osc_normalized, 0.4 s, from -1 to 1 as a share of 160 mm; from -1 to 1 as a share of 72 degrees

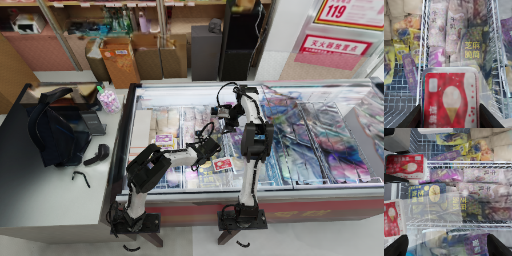R 422 -174 130, -1 50 -87, 100 1 0, 88. L 323 -57 38, 59 -2 -81, 0 -100 3, 60. Camera -182 -7 991, 57 -2 -82, -3 -100 0

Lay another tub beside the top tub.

[-0.332, -0.007, -0.140, -0.005, -0.027, 0.036, -1.00, 0.124, 0.563, 0.178, 0.007, 0.008, 0.008, -0.23]
